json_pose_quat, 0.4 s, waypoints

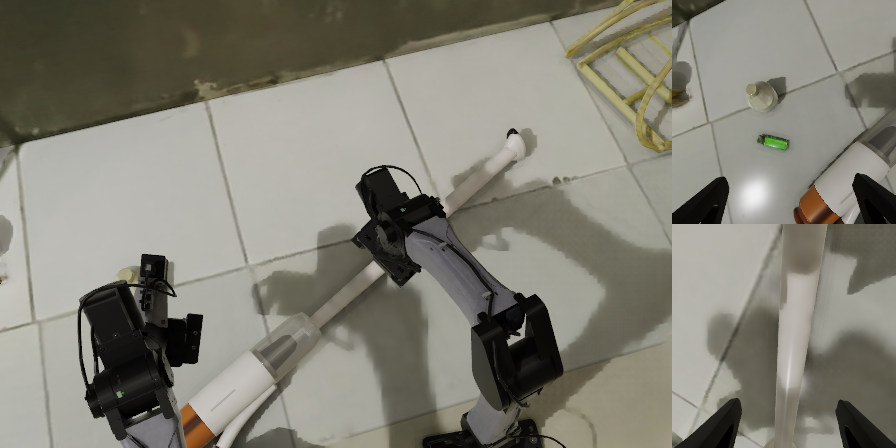R 336 -109 106, 20 4 -98, -79 -58 -19, 70. L 224 262 276, 59 4 -81, -18 -97 -18, 92. Camera -104 52 1204, 43 -7 -90, -16 -99 0
{"right": {"position": [0.336, -0.109, 0.106], "rotation": [0.063, -0.886, 0.452, -0.083], "gripper": 0.070}, "left": {"position": [0.224, 0.262, 0.276], "rotation": [0.060, -0.944, 0.116, -0.303], "gripper": 0.092}}

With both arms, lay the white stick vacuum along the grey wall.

{"right": {"position": [0.336, -0.122, 0.109], "rotation": [0.083, -0.870, 0.476, -0.097]}, "left": {"position": [0.215, 0.220, 0.240], "rotation": [0.085, -0.938, 0.232, -0.243]}}
